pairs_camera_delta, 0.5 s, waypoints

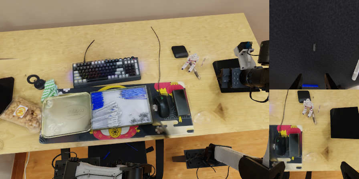R 368 -48 642, -2 -9 100, 100 -7 1, 95. L -97 490 1050, -4 37 93, -55 77 -33, 38. Camera 1214, -1 -39 -92

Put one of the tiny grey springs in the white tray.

L: position x=-2 y=+15 z=+21 rotation rx=-0.8 ry=+1.1 rz=+1.7 grip=-1
